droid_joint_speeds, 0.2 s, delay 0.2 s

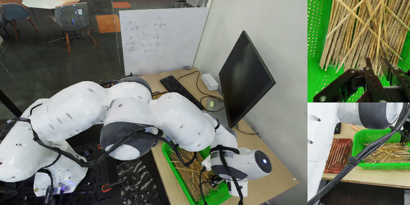R joints -18 52 -4 -85 11 129 40, 639 -223 84, -8 16 -98, 93 36 -2, 24. Camera 249 -327 875, 25 62 -74, 95 -31 6

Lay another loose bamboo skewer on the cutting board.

[-0.02, 0.01, 0.01, 0.01, 0.01, -0.01, -0.03, 0.73]
